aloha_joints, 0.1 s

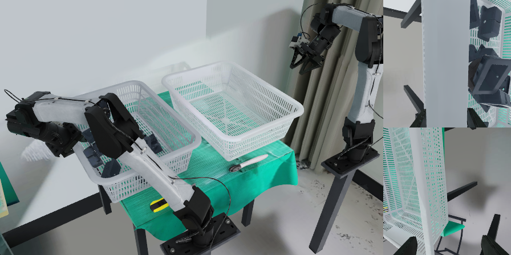R joints -22 101 94 -84 -35 -15, 332 -337 198, 20 53 -82, -5 -83 -55, 67. L joints 36 139 129 -84 39 28, 432 496 107, 34 -53 -78, 5 -81 58, 40. Camera -435 606 781, 68 -41 -60, -52 -86 0
[0.633, 2.424, 2.253, -1.459, 0.683, 0.497, 0.43, -0.379, 1.758, 1.647, -1.466, -0.611, -0.269, 0.72]

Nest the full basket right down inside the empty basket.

[0.633, 2.411, 2.234, -1.452, 0.680, 0.496, 0.43, -0.395, 1.737, 1.683, -1.461, -0.570, -0.306, 0.73]
